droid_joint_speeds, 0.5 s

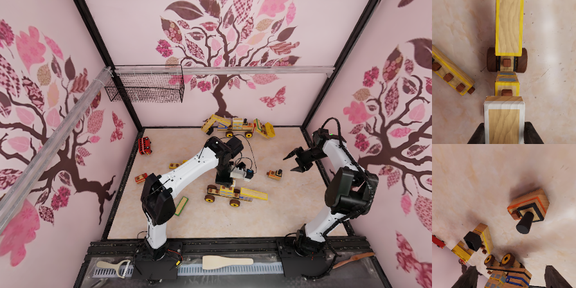R joints -16 101 83 -69 -31 37, 344 -315 149, 19 48 -86, -75 -50 -44, 58. L joints -47 108 104 -77 10 52, 237 1 180, -3 -22 -98, -98 18 -1, 31. Camera -123 63 887, 63 -1 -77, -2 -100 0

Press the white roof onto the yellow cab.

[0.08, 0.01, 0.02, 0.00, 0.09, -0.63, 0.36, 0.01, 0.03, -0.14, 0.12, 0.00, -0.01, 0.82]
